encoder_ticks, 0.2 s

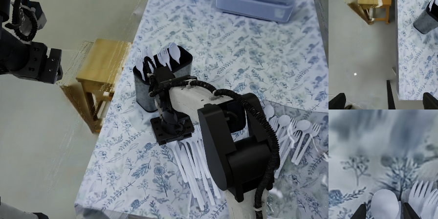R joints 34 120 87 -48 1 4, 357 6 19, 14 8 -99, 49 -87 0, 44. L joints 13 78 99 -83 5 11, 283 278 303, 48 2 -88, 2 -100 -2, 94. Camera -143 -79 777, 62 13 -78, 20 -98 0
2431,3415,3035,1506,2056,2092,44,2194,2935,3172,1107,2105,2170,94

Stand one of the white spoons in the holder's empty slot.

2430,3416,3042,1496,2052,2092,0,2194,2935,3172,1107,2105,2170,94
